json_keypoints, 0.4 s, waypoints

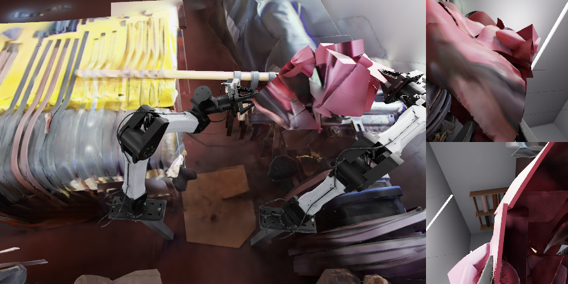R 392 -514 384, 88 46 -10, -13 5 -99, 8. L 351 -128 283, 15 -97 21, 6 22 97, 42. Camera -194 -11 890, 50 3 -86, 7 -100 1
{"right": {"points": [286.4, -569.7, 395.9, 394.0, -514.9, 398.1, 390.3, -513.5, 370.7]}, "left": {"points": [333.7, -11.8, 257.7, 353.0, -121.0, 313.2, 349.4, -134.7, 252.5]}}

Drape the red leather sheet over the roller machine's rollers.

{"right": {"points": [290.1, -562.8, 402.2, 396.4, -506.2, 401.5, 394.5, -506.5, 381.6]}, "left": {"points": [332.7, -10.6, 268.5, 349.0, -123.4, 307.2, 349.5, -128.2, 287.8]}}
